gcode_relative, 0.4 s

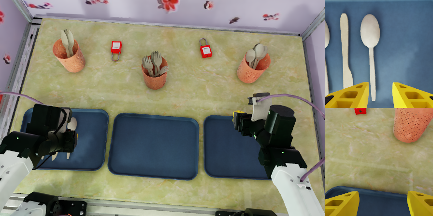R 338 -289 116, 73 11 -68, 16 -99 0, 52. L 222 287 81, 30 2 -95, 3 -100 -1, 25. Camera 57 -23 879, 34 1 -94, 7 -100 1

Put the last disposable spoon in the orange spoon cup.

T1 G91 G1 X0.0 Y0.0 Z0.0 A0.0 B0.0 C0.0 S52.6
T2 G91 G1 X-2.0 Y10.1 Z-1.6 A-0.2 B0.5 C2.6 S24.1
